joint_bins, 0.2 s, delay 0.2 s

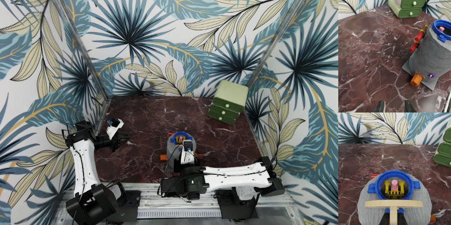R joints 92 95 89 -87 69 93, 151 -13 288, 93 1 -38, 1 -100 0, 7. L joints 28 67 63 -77 60 69, 239 265 253, 45 -74 -50, -78 -60 19, 20. Camera -99 68 890, 61 -2 -79, -1 -100 2

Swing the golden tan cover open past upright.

128 128 129 127 127 128 72 128 128 128 128 128 128 60
